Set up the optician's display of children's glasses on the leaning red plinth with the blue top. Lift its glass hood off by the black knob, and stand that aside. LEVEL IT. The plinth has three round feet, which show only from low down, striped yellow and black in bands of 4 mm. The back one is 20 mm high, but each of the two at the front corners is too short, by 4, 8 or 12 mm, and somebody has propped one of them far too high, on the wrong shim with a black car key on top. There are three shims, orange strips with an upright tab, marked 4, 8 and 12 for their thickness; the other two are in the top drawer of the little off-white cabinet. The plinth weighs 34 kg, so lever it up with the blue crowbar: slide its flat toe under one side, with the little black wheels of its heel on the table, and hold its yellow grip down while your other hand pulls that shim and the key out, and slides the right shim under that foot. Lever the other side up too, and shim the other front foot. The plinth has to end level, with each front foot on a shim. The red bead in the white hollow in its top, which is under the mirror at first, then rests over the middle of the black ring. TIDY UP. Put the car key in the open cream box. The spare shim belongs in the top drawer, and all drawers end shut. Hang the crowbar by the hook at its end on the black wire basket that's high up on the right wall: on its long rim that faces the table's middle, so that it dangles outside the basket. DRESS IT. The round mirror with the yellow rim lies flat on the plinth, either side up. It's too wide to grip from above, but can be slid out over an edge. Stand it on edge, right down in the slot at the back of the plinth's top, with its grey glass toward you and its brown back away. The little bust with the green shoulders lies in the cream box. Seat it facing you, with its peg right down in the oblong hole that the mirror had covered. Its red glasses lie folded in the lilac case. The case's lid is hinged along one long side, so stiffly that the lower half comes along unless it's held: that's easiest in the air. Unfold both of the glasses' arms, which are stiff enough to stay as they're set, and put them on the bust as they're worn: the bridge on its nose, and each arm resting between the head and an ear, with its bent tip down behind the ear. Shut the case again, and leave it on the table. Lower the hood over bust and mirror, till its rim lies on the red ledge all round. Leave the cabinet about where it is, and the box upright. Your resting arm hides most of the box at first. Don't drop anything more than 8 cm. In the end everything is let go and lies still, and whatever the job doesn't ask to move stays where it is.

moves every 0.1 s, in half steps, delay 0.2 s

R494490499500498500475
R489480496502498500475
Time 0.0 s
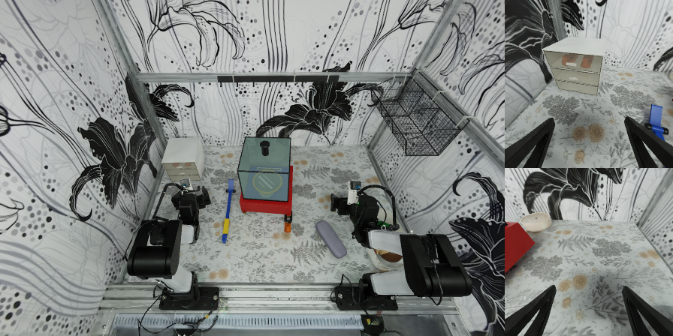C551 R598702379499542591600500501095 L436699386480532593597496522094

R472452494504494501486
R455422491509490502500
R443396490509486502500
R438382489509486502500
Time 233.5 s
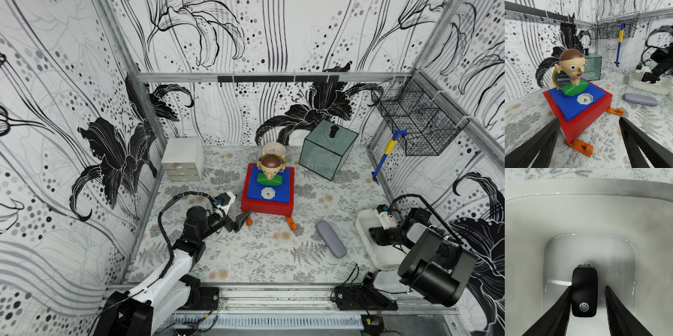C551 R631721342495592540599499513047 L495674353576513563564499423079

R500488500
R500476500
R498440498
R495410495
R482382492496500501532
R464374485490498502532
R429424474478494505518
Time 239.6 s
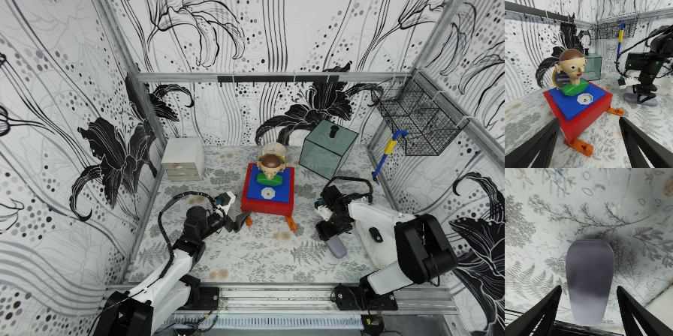C551 R580719341501600500591499541079 L495674353576513563564499423079

R502504498500500502461
R500502500502500502461
R500500500502500500478
R500500500502500500486
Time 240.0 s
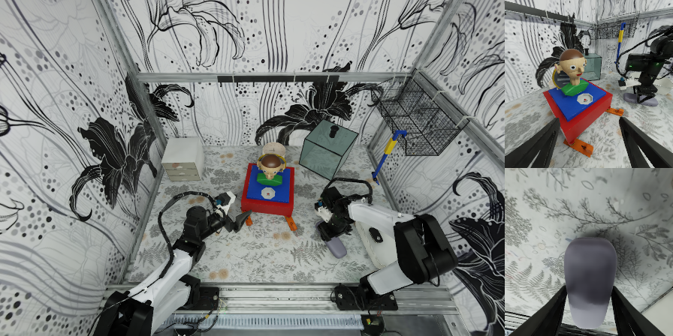C551 R580720340501600500591499541059 L495674353576513563564499423079

R500500500502500500486
R500500500500500500486
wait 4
R500488500 L504496501502502500500
R500478500 L508494500504504499500
R498444500500502502490 L520482498512510497500
R497412503 L530470496520516496500
R477384515502524508490 L543456491529522494500
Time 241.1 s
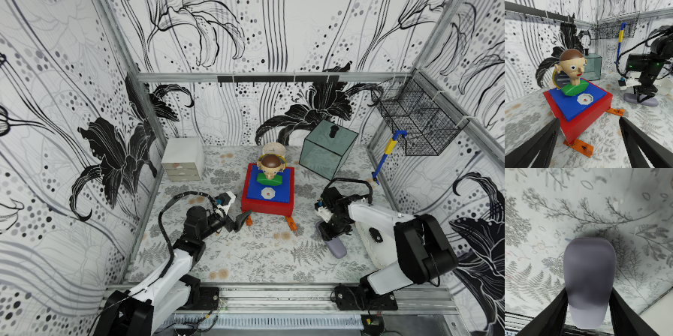C551 R580720340501600500591499541055 L496674353577513563563499423079

R461376521499542515490 L549444490537526492500
R448386515490560521490 L552434487541530491500
R440398507485568524490 L552426487545530490500
R435406504481574525490 L554418486548530488500
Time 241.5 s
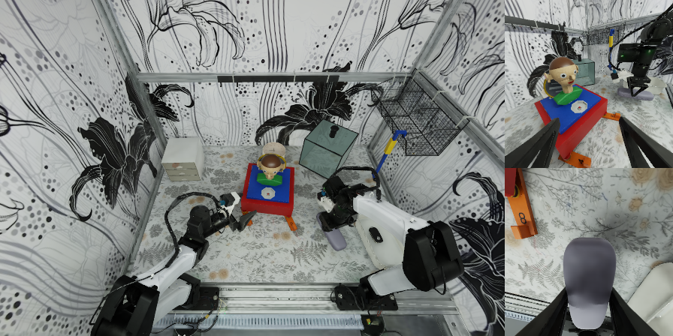C551 R577705345497600503595501530055 L501672353583507556556504417079

R433410504479576527490 L556418484548530488500
R432408506481578527490 L550426485547528488500
R432406508481580527490 L544430485543526489500
R431404511482580528490 L532444485535520492500
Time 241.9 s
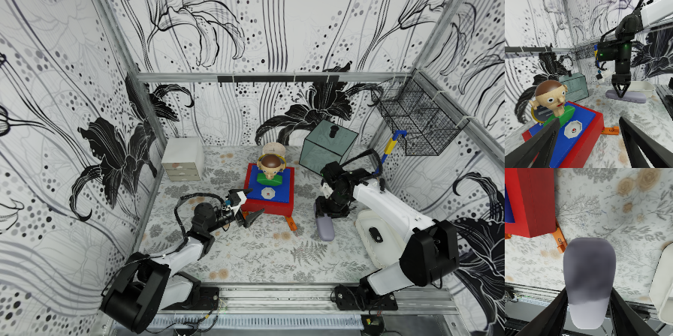C551 R568691348486599502599514496055 L509664352590494543544517412079

R431406513482580528490 L524456487527516494500
R432406515482580528490 L514472489520510496500
R432404515483580526490 L511486494512506497500
R432404517483580526490 L507492496506504499500
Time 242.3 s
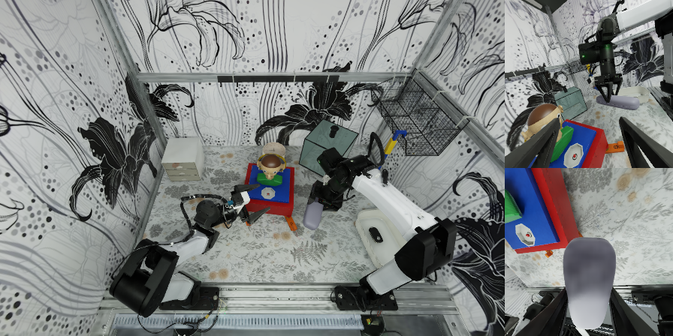C551 R558677352475597505588525459055 L514657350593485533536529411079

R434404516483580526490 L506494499
R440412515483576526490 L504496501
R448420513485570524490 L504498501
R461440508488556519490 L504498501
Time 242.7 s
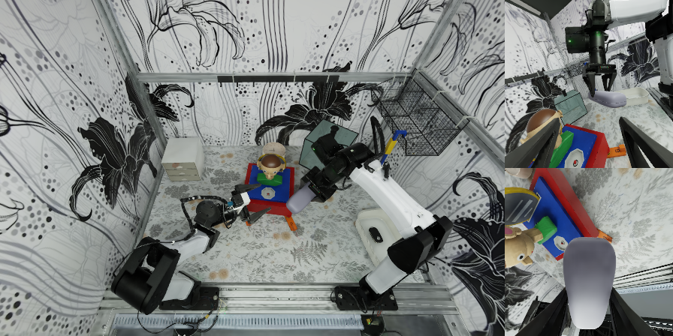C551 R548663357467594512563531429055 L514656349594483530534531411079

R473456506489542515490
R486474501493526508490
R490482502497514505490
R492486500498506502490
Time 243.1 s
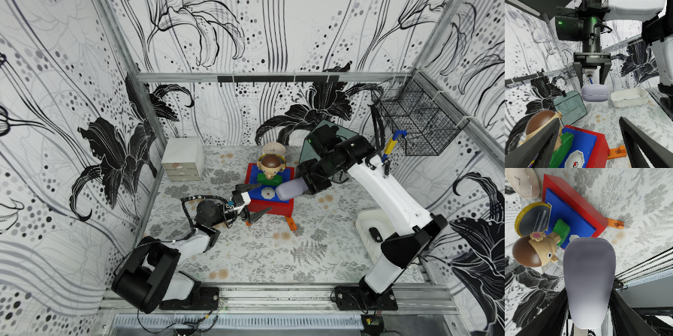C551 R542655358462591516540531414055 L515655349594482530534532411079

R492484502
R492484502
R492484502
R494486501
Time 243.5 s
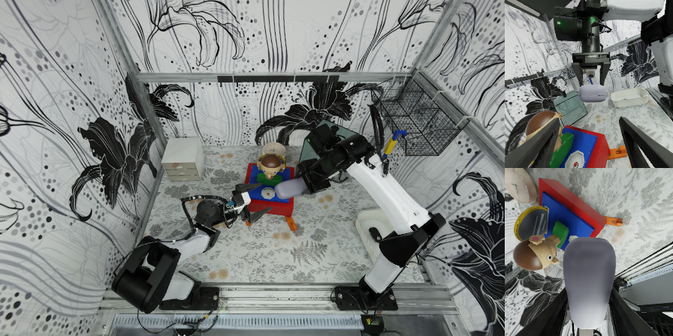C551 R542655358463592515535529411055 L515655349594482530534532411079

R496492501
hold
hold
hold
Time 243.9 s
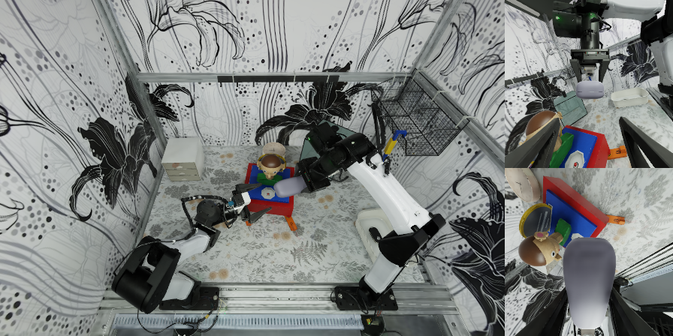C551 R541653358462591516535531412055 L515655349594482530534532411079

hold
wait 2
L513500505
L529496510
L542494516
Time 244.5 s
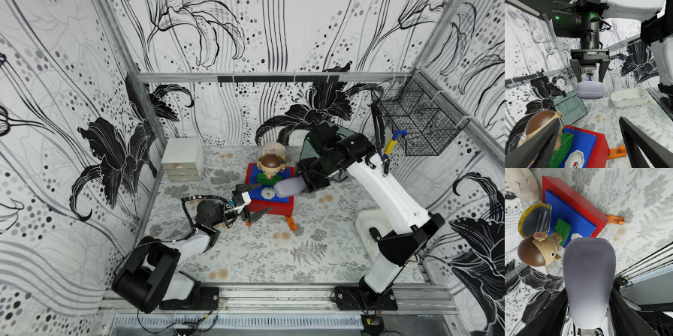C551 R541653358462591516535530412055 L515655349594483530534532411079

L545492521
L542494524502494500500
L536494525500492502500
L527496523500492502500
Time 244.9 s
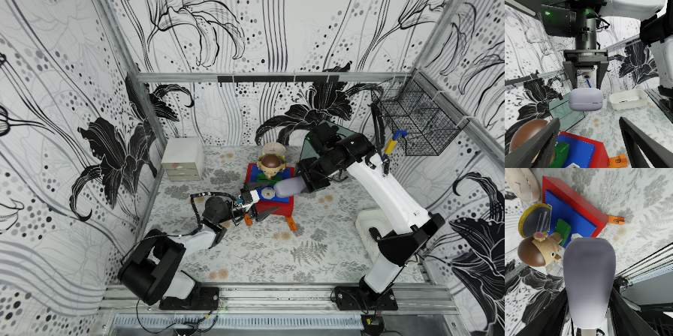C551 R541653358462591516535530412055 L523654350595483526531532410079

L523496520500492500500
L518500517500494500500
L516502515
L513498514
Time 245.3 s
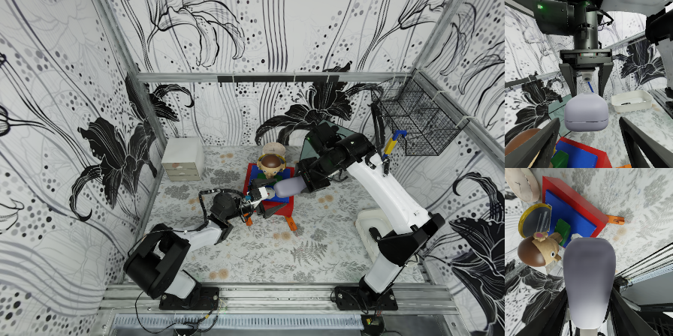C551 R541653358462591516535530412055 L528653352595483527531533411079

L513496512
L506498511
L502500508
L499500506
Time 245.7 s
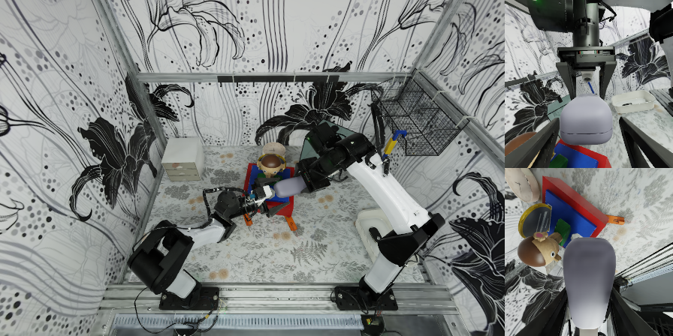C551 R541653358462591516535530412055 L530653353595483528532533411079

L497500507
L499500504
L499498504
L499500504500498500460
L498500502500498500460
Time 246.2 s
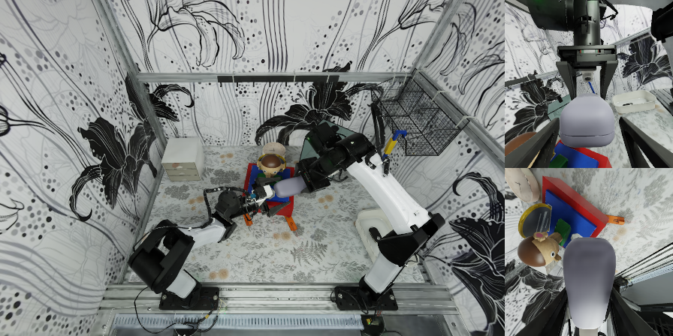C551 R541653358462591516535530412055 L531654354594484528532533411079

L498500502500498500476
L500500502500500500486
L500500502500500500486
L500500502500500500486
